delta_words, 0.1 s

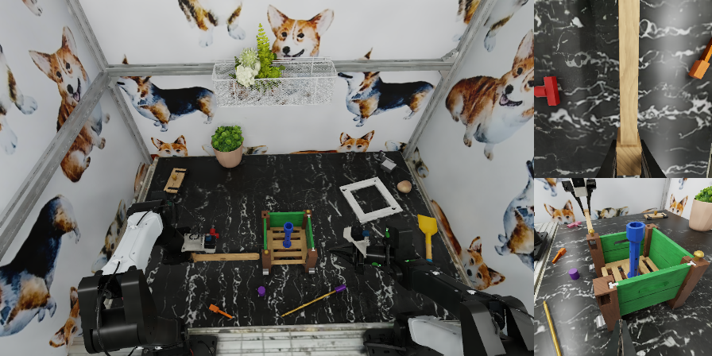R 187 766 361, -92 29 26, 28 5 96, 0. L -239 778 350, 25 97 0, 2 0 -100, 18. Camera 891, -1 76 64, 100 1 0

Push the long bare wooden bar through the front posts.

R right 3 down 37 near 12 tipaway 1 ccw 7 tipright 2 L up 1 near 2 tipaway 0 close 18
